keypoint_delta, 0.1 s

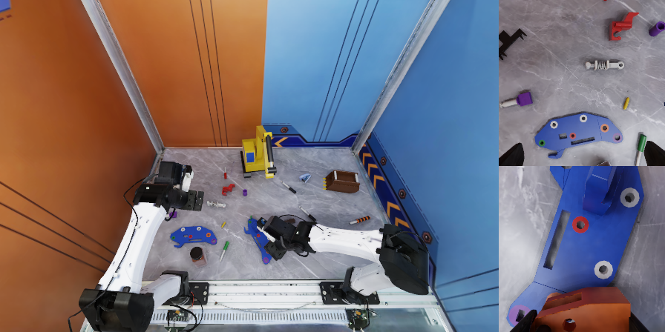R 94 831 293, -27 93 25, 66 -1 75, 65. L -225 658 394, 7 88 46, 99 -1 -13, 95. Camera 874, 0 76 65, 100 0 0

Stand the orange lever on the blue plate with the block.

R500496500524499531471500470 L500500500504499500496500501
